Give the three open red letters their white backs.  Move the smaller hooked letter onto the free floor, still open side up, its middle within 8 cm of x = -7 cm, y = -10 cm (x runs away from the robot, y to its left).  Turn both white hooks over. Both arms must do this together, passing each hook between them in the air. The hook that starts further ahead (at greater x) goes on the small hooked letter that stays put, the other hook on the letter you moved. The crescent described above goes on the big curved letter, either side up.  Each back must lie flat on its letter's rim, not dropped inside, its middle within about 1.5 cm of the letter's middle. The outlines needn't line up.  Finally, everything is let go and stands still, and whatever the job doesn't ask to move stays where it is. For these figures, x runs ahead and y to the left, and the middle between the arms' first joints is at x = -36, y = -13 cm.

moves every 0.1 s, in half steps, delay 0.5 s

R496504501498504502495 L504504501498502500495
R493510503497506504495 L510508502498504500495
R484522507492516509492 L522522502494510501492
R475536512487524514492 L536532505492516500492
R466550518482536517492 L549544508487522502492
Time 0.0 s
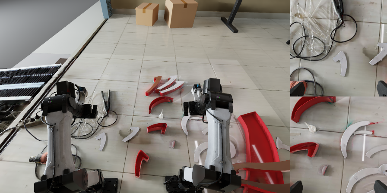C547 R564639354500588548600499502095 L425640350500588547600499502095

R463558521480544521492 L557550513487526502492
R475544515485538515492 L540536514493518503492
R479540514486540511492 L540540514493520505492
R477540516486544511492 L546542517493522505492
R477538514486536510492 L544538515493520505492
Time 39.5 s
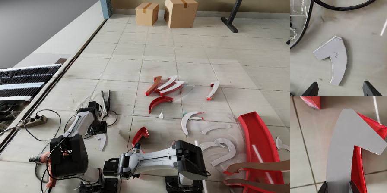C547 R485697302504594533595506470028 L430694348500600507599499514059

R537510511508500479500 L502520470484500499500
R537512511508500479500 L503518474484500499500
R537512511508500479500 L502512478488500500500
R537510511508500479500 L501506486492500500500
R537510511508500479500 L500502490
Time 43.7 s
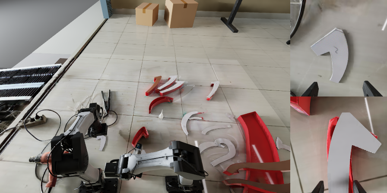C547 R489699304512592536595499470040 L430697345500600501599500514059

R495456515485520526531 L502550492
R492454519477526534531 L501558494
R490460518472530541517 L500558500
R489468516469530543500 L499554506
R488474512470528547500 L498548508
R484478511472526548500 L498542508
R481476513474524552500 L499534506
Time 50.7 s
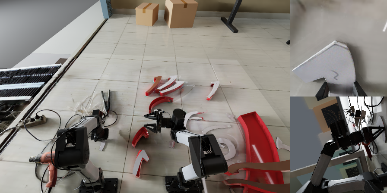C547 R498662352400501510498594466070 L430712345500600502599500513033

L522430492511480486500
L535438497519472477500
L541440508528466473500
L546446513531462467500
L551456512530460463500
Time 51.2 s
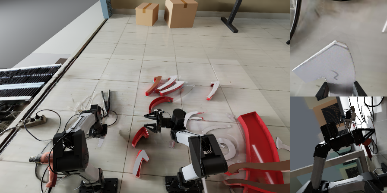C547 R498662352400501510498594467070 L430701347500600503599500514033

L552460516528460461500
L553458520530462459500
L554454525531462455500
L556452527531464453500
L559450530530468451500
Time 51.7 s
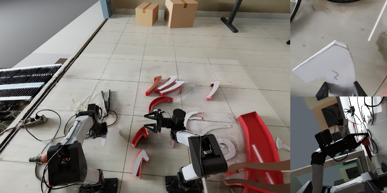C547 R498662352400501510498594467070 L435693345510599513595486528033

L559448530530470449500
L561444530529474446500
L561440530529476445500
L563436531527482444500
L565436531526484442500
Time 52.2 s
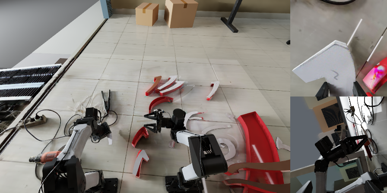C547 R498662352400501510498594467070 L444689346526592530581462545033

L565434531524490439500
L566430529522492439500
L566426529520498437500
L568422527520502437500
L568420525518508438500
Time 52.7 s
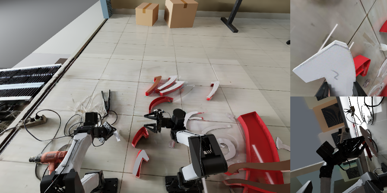C547 R498662352400501510498594467070 L453685348544577546558437551033

L569418523516514438500
R496500497 L569418522514520440500
R494500497 L568420519511524441500
R485498495 L568420515509528445500
R479496494 L567416513506532446500
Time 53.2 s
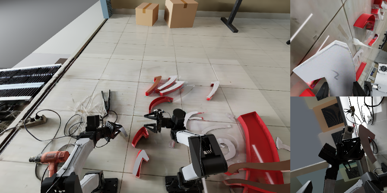C547 R498662352400501510498594467070 L464681351564557552530420551033

R467494490500500498500 L562418508507534452500
R463492489 L554422504508534459500
R473492493 L536428501512526470500
R474494497503504496500 L524434501514520478500
R476496499503506496500 L516438501515516485500
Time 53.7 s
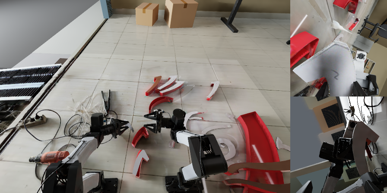C547 R498662352401501510498594466070 L475675355583534545507415552033

R474492499 L514446501515514487500
R480492500 L512452500514512490500
R483492503 L510454502514510492500
R481490502 L508456500515510495500
R480488500 L506458501515508495500
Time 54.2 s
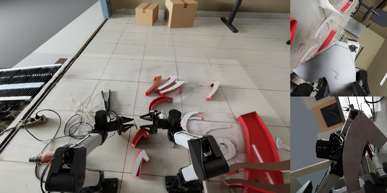C547 R492662349400502509499594465070 L483670356593518533497417555033

R484488501 L506458501515508495500
R485486501 L506460503515508495500
R487486502 L506462503513506496500
R489486502 L504462503513506496500
R491486502 L504460501513506496500
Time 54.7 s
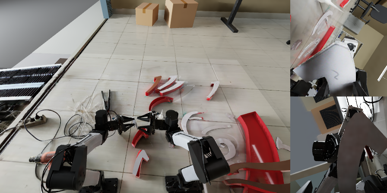C547 R488662348401504511500593464070 L484669356594515531496417555033

R493486503 L504460501513506496500
R493486503 L504462501513506496500
R494484501 L504460501515506497500
R494486501 L504460501513506496500
R494486501 L504462501513506496500
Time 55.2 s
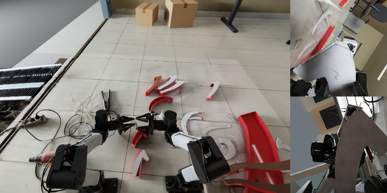C547 R487662348401504511500593464070 L484669356594515530495417555033

R494486501 L504460501513506496500
R494484501 L504460501515506497500
R494486501 L504460501513506496500
R494486501 L504462501513506496500
R495486503 L504460501513506496500
R495486503 L504460501513506496500
R495486503 L504462501513506496500
R495486503 L504462501513506496500
R495486503 L504460501513506496500
R495486503 L504462501513506496500
R498490502 L504460501513506496500
R500494500 L504460501513506496500
L504460501513506496500
L504460501513506496500
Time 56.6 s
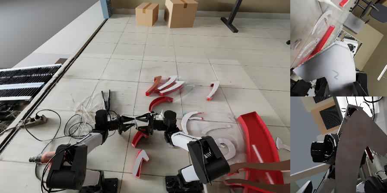C547 R486662348401504511500594465070 L484669356594515530495417555033

L504460501513506496500
L504464501513506496500
L502474498511504498500
L502484498508502500500
L500490498
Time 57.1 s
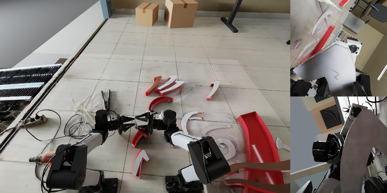C547 R486661348401503511500594466070 L484669356594515530495417555033

L500490498
L500490500
L500492500
L500492500
L500492500
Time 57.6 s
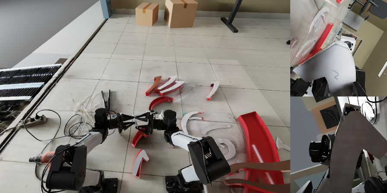C547 R486661348401503511500594467070 L484665356595513529495415552033

R500500500500500498495 L500492500
R500500500500500498495 L500492500
R500500500500500498492 L500492500
R500502502498500500492 L500492500
R500502502498500500492 L500494500
R500502502498500500492
R500502502498500500492
R500502500498500500492
R500502500498500500492
R500502500498500500492
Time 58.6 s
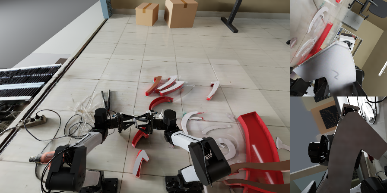C547 R486660348401504511500594467059 L484664356595512529495414551033

R500502500498500500492
R500502500500500500492
R500502500500500500492
R500502500500500500492
R500502500500500500492
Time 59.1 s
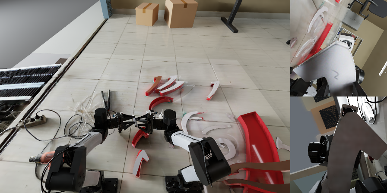C547 R486660348401504511500594467045 L484664356595512529496414551033

R500502500500500500492
R500500500500500500492
R500500500500500500492
R500500500500500500495
R500500500500500500495
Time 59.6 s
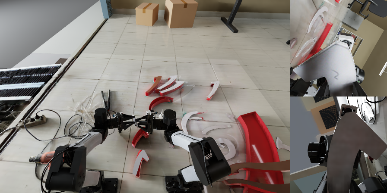C547 R486660348401504511500594467031 L484664356595512529496414550033

R500500500500500500506
hold
hold
hold
L500502500498500500521
